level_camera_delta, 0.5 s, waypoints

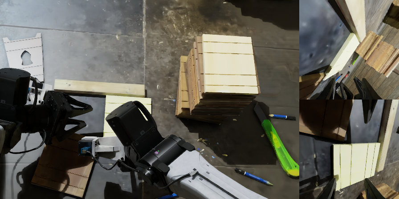R 58 804 247, -17 88 44, -4 -45 89, 47. L -40 806 297, 83 49 27, 29 -79 55, 44. Camera 871, 12 91 39, 99 -14 0

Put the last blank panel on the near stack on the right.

R496532486496505500499 L500500500500500500501
